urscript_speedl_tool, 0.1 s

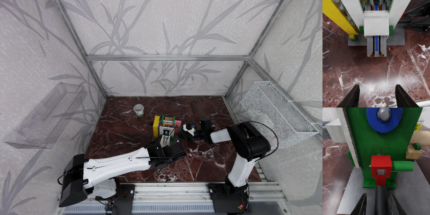R 135 742 370, -94 32 12, 13 0 99, 34. L 18 644 224, 8 87 49, 99 0 -17, 53. Camera 800, 0 77 64, 100 0 0

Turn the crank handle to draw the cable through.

speedl(in_tool([0.000, 0.000, 0.000, 0.00, 0.00, 0.00]), a=5) # right
rq_move(162) # right
speedl(in_tool([0.000, 0.000, 0.000, 0.00, 0.00, 0.00]), a=5) # left
rq_move(109) # left
